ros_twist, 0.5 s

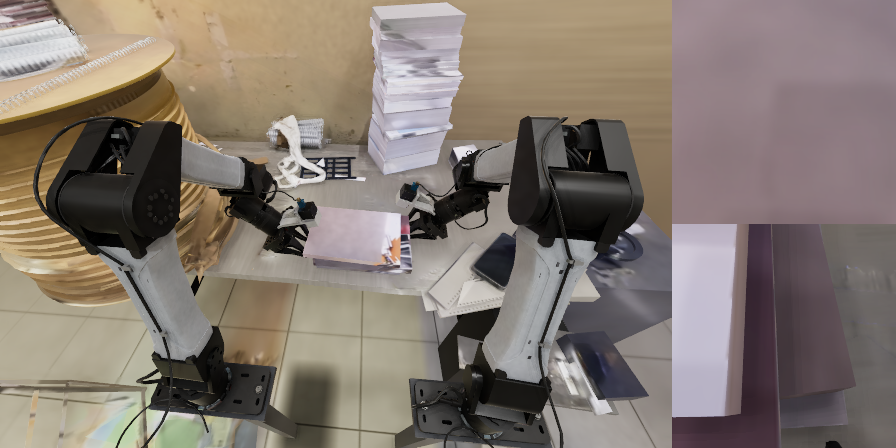R 377 -146 31, 6 69 -72, 100 -9 0, 38. L 296 101 46, -6 -69 -72, -99 10 -1, 40. Camera -84 -20 552, 67 8 -74, 8 -100 -4

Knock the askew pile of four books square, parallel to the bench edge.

right_twist: {linear: {x: -0.097, y: 0.002, z: 0.009}, angular: {x: -0.08, y: -0.01, z: 0.11}}
right_gripper: {position: 0.078}
left_twist: {linear: {x: 0.060, y: -0.001, z: 0.006}, angular: {x: 0.09, y: -0.01, z: 0.03}}
left_gripper: {position: 0.080}
